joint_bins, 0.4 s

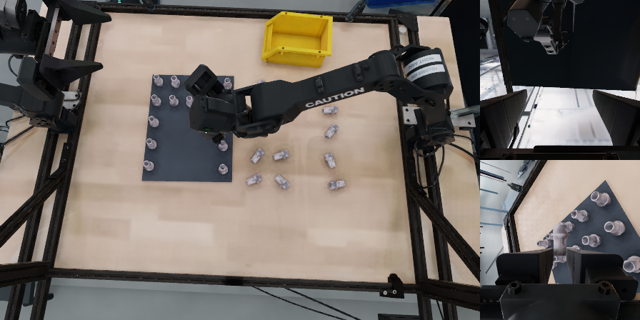R joints 8 125 98 -29 43 -61, 48 76 118, 62 48 -61, -27 -60 -75, 15. L joints 0 25 44 -20 0 1, 0 223 362, 0 -100 -4, 100 0 1, 80. Camera -296 -3 768, 28 0 -96, 4 -100 1

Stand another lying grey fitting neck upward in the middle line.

130 139 137 142 129 180 0 128 128 128 128 128 128 255
